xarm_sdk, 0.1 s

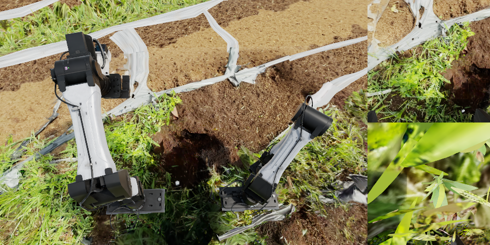R 127 -323 178, 2 -6 -100, -86 -50 1, 48. L 276 252 674, 49 -1 -87, -1 -100 1, 95. Camera -162 44 1237, 49 -2 -87, -3 -100 1
right.set_servo_cartesian([127.3, -323.3, 177.7, 179.5, -3.4, -59.7])
right.set_gripper_position(429)
left.set_servo_cartesian([276.4, 252.3, 673.8, 179.1, -29.2, 0.1])
left.set_gripper_position(850)

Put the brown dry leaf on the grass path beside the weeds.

right.set_servo_cartesian([128.2, -319.9, 205.8, 179.4, -3.0, -59.8])
right.set_gripper_position(431)
left.set_servo_cartesian([276.4, 252.2, 673.8, 179.1, -29.3, 0.1])
